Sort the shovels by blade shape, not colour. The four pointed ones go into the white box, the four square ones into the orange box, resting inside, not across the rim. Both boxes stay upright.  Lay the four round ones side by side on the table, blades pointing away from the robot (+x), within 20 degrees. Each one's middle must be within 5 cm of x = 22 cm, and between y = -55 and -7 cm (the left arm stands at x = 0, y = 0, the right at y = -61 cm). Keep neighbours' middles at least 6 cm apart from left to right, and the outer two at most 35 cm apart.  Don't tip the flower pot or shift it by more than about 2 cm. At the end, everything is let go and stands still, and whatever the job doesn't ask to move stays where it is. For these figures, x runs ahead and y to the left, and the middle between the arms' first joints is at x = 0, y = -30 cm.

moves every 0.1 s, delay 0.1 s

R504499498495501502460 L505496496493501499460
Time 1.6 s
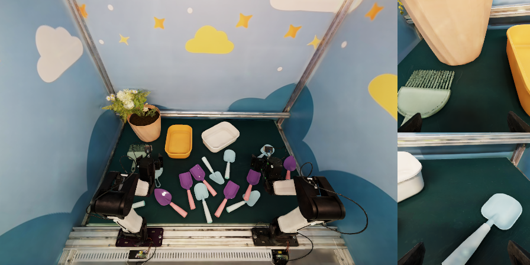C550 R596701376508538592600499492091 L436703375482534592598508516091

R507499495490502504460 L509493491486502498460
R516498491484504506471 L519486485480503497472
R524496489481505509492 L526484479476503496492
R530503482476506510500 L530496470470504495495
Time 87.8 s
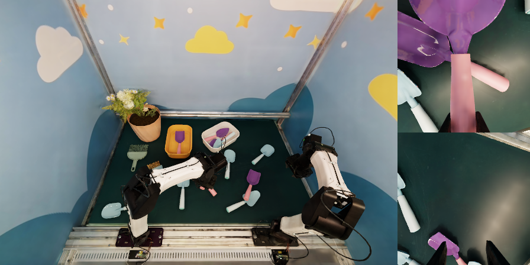C550 R622686344508598518535514407044 L511700332505599513592500460023

L474486529500500500490
L474487530500500500490
L473490529499500501490
L473492529499499501490
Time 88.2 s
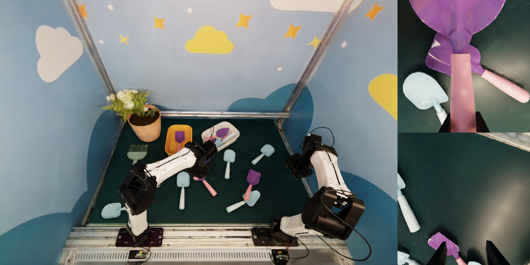C550 R622686344508598518535514407044 L503697343505599513593500465023

L473495529498499501490
L473499529497499502490
L473501529496499503490
L474501529496500502490
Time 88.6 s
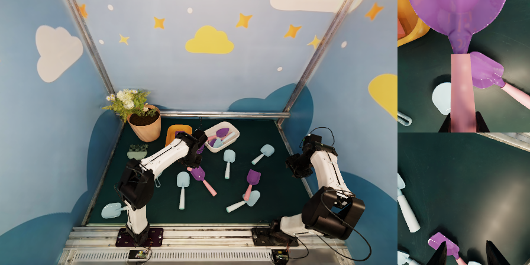C550 R622686344508598518535514407044 L494694354505599514595500470023

L473501529497500502490
L473501528497499502490
L473501528497499502490
L474502528496499502490
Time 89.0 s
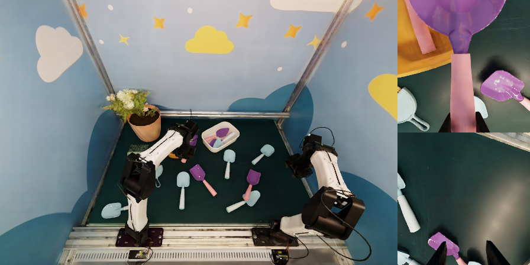C550 R622686344508598518535514407044 L486693365503599514597501474023

L473503529496498502490
L472505529496498502490
L480506517496500502490
L480506517496500501490
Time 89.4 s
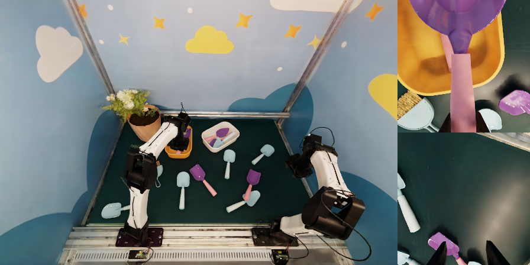C550 R622686344508598518535514407044 L477692376502599513598501480023

L478506520496499501490
L484505518497499501490
L479510520496498502490
L476513520495497502490
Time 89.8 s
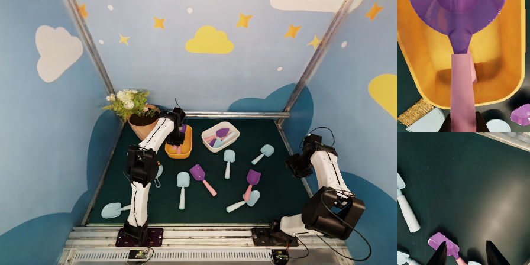C550 R622686344508598518535514407044 L472693384501599513599501483023

L482511516496498502490
L483514511496498502490
L486516506495498502490
L491522505497499502490
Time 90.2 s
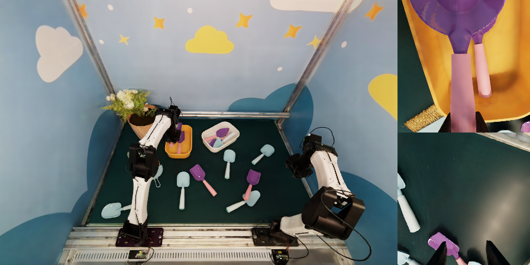C550 R622686344508598518535514407044 L466695390500599511599502487023

L495528503497500502490
L495526499
L497524500
L498522500
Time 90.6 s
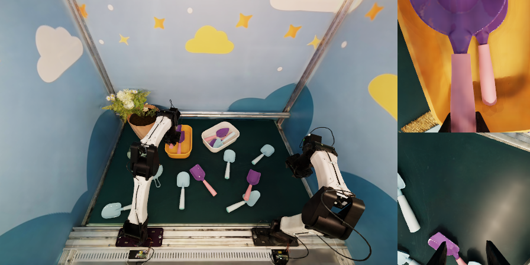C550 R622686344508598518535514407044 L465701390499600509599502488023

L498521499
L499516499
L500510501
L500507501503500500490
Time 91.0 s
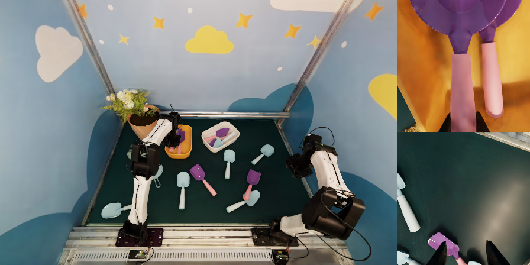C550 R622686344508598518535514407044 L465707389498600506599502488023

L500506500
L500505499
L500498501503500500490
L500494502504500500490
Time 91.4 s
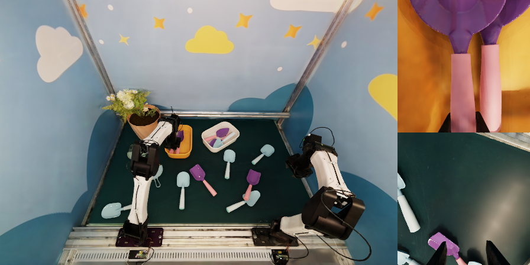C550 R622686344508598518535514407044 L465712389498600506599503488023

L500491501503500500490
L500491500
L499491500
L499491499
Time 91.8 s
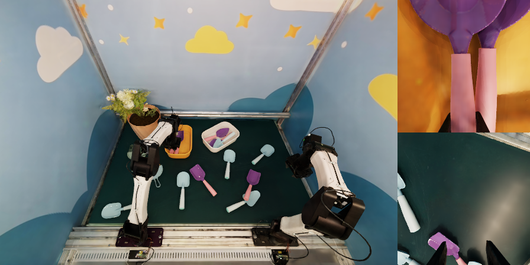C550 R622686344508598518535514407044 L465712389498600506599502488023

L499492500
L500494500
L500498500
hold
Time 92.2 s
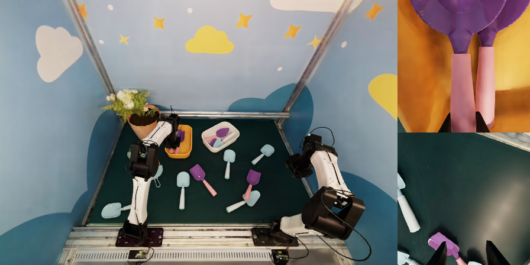C550 R622686344508598518535514407044 L465710389498600509599503488023

hold
hold
hold
hold
L500500500500500500514
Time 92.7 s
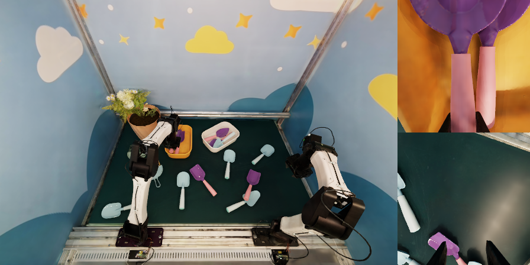C550 R622686344508598518535514407044 L465710389498600509599503488023

L500500500500500500512
L500500500500500500510
hold
hold
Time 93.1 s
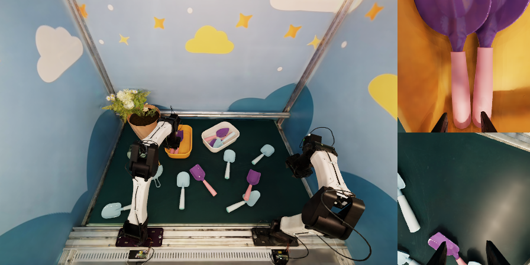C550 R622686344508598518535514407044 L465710389498600509599503488034

hold
L500486499
L501472499
L504463496500497500509
L508461493501494500509
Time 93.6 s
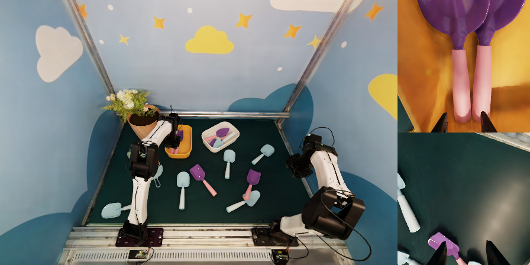C550 R622686344508598518535514407044 L465706390498600509599503488036

L515471480499491501505
L520478471498488501500
L525484467498487501500
L525490465498486501500
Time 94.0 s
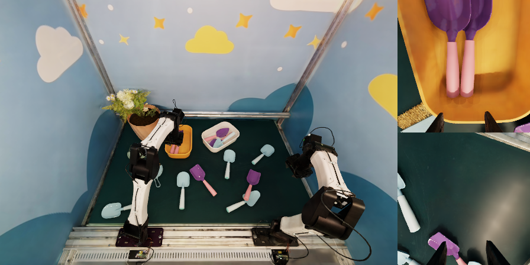C550 R622686344508598518535514407044 L471696386498599512600503495043

L524497466498485501500
L524501467499485501500
L524503469500485501500
L526503472501485500500
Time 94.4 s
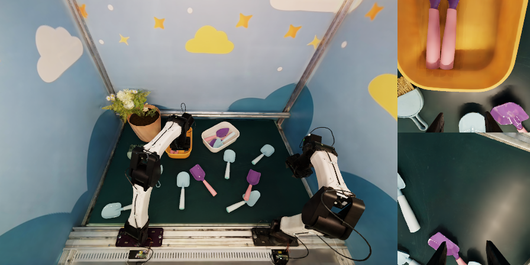C550 R622686344508598518535514407044 L480694374496599511600504505043

L526503474502485500500
L526505475502485500500
L526507474502485500500
L526508474502485501500
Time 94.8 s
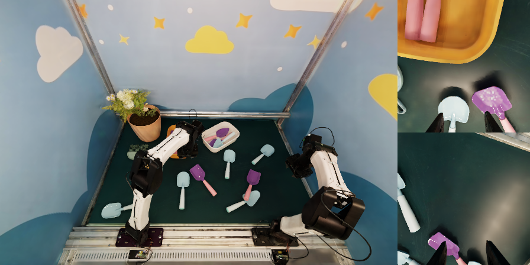C550 R622686344508598518535514407044 L490694364495599511599504516043

L525509474502485501500
L525509474503485501500
L524510474503485501500
L524511474503485500500
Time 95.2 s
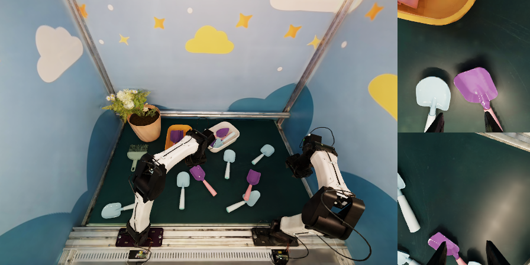C550 R622686344508598518535514407044 L500697354493599513596504526043

L524512475502485500500
L523513475502484501500
L523515476502484501500
L522519476502485502500
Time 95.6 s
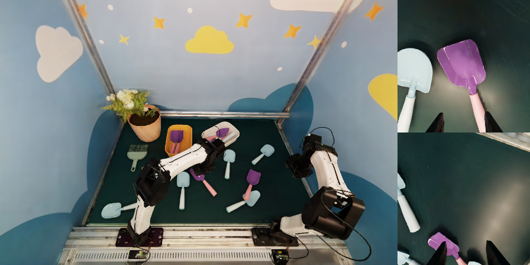C550 R622686344508598518535514407044 L510699345493599515593501537043

L512520483501488503500
L509523487500488504500
L506525490499489505500
L507527490499490505500
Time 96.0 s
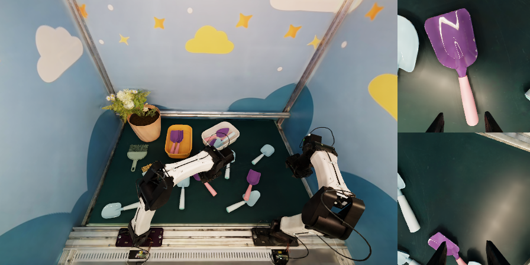C550 R622686344508598518535514407044 L517700338494598517589497546043

L506527489499492505500
L503526491499493505500
L500525494499493506500
L498526497498494506500
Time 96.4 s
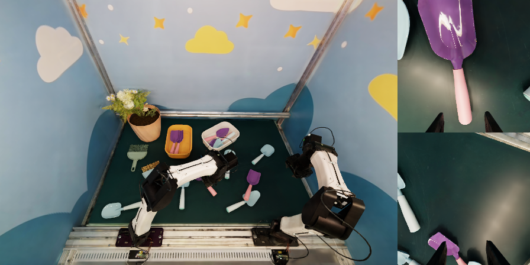C550 R622686344508598518535514407044 L520703335495598518586495552043

L497526497498495506500
L497526496498496506500
L497525495498496506500
L497524496498497506500
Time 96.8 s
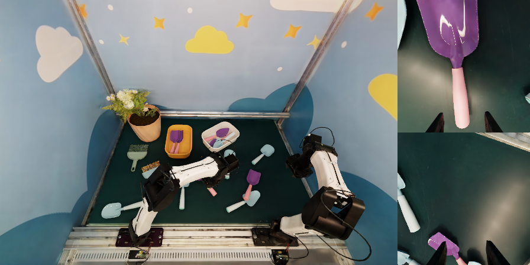C550 R622686344508598518535514407044 L521706335494598518583495555043

L496522497498497506500
L494520498498498507500
L494518499498499507500
L493518498498499507500
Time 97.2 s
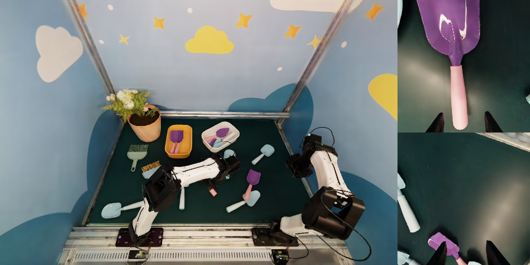C550 R622686344508598518535514407044 L522707334494598518582494557043

L493518498498500507500
L494514498498500506500
L495508498498500504500
L496503499
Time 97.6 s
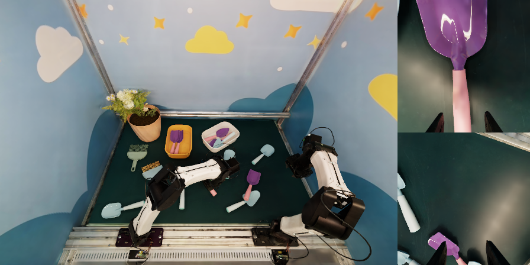C550 R622686344508598518535514407044 L521711334490598517582498558043

L497500499
L498499499
hold
hold
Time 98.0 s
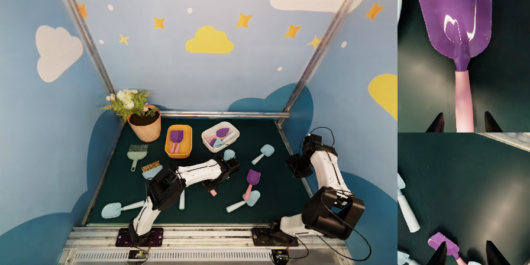C550 R622686344508598518535514407044 L521712334488598516582500558043

hold
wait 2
L500506502
L500512502
L499516503
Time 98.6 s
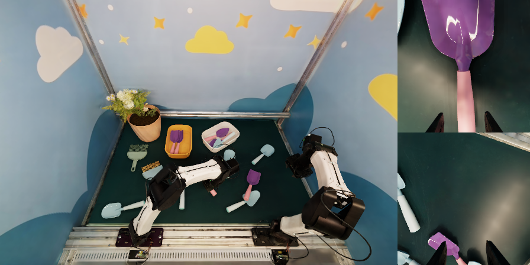C550 R622686344508598518535514407044 L520712334488598516582501558043

L499518503
L501516503
L502513503
L502512503
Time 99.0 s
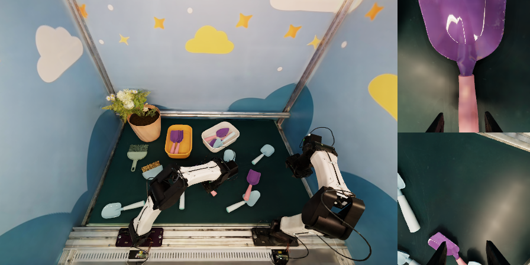C550 R622686344508598518535514407044 L520716333487598516582502558043

L502512503
L502513503
L501510503
L501507502
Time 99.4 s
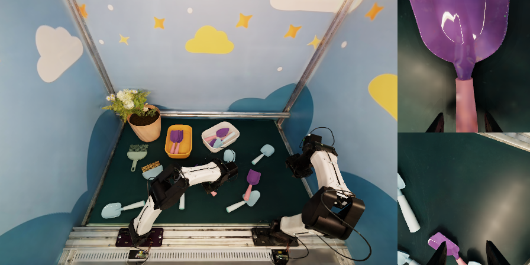C550 R622686344508598518535514407044 L520719333487598516582501558043

L501505502
L501504503
L500504502
L500504502
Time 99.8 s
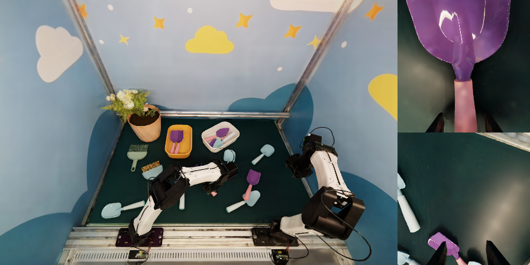C550 R622686344508598518535514407044 L520719334488598516582501558043

L499504502
L500502502
hold
hold
